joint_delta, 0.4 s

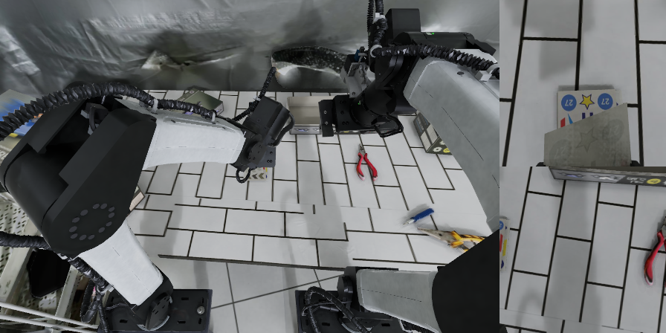R joints -2 73 69 -57 -4 -6, 310 -190 212, 48 5 -87, 9 -100 -1, 93. L joints -38 95 54 -15 -22 -29, 351 0 81, 64 -1 -77, -3 -100 -1, 46. Camera -83 -4 580, 62 2 -79, 1 -100 -2

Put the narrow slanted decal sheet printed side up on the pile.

R500500497500500498501 L514582543548488498494
